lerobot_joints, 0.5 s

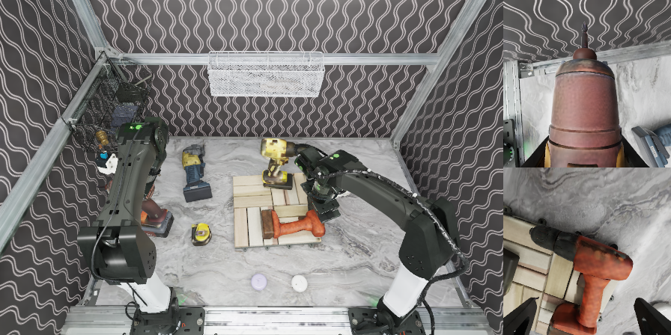R joints 35 102 88 -71 9 102, 304 -134 142, 15 -8 -99, -92 -36 -12, 90. L joints 1 93 99 -92 -31 -78, 286 399 256, 3 53 -85, 99 -13 -5, 51. Camera -134 75 876, 63 0 -78, 0 -100 0
{"right_j1.pos": 34.8, "right_j2.pos": 101.8, "right_j3.pos": 87.9, "right_j4.pos": -70.7, "right_j5.pos": 8.8, "right_j6.pos": 102.2, "right_grip.pos": 100, "left_j1.pos": 0.8, "left_j2.pos": 93.3, "left_j3.pos": 99.5, "left_j4.pos": -91.8, "left_j5.pos": -30.8, "left_j6.pos": -77.7, "left_grip.pos": 57}

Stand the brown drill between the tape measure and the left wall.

{"right_j1.pos": 37.7, "right_j2.pos": 108.5, "right_j3.pos": 95.8, "right_j4.pos": -77.8, "right_j5.pos": 0.5, "right_j6.pos": 112.6, "right_grip.pos": 100, "left_j1.pos": 1.6, "left_j2.pos": 91.7, "left_j3.pos": 91.0, "left_j4.pos": -85.1, "left_j5.pos": -43.3, "left_j6.pos": -83.3, "left_grip.pos": 10}
